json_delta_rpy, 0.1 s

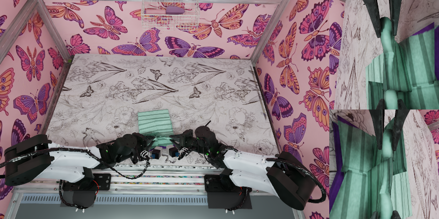R 176 -62 87, 42 79 -44, 64 8 76, 12. L 169 26 87, 56 -68 -46, -63 0 -78, 11. Camera -183 -13 926, 52 -1 -86, 1 -100 2

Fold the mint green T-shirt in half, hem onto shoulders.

{"right": {"position": {"x": -3.3, "y": -0.1, "z": 0.3}, "rotation": {"roll": 0.0, "pitch": 0.2, "yaw": 0.0}, "grip": 0.00}, "left": {"position": {"x": -4.4, "y": 0.3, "z": 0.1}, "rotation": {"roll": 0.4, "pitch": 0.5, "yaw": 0.1}, "grip": 0.00}}
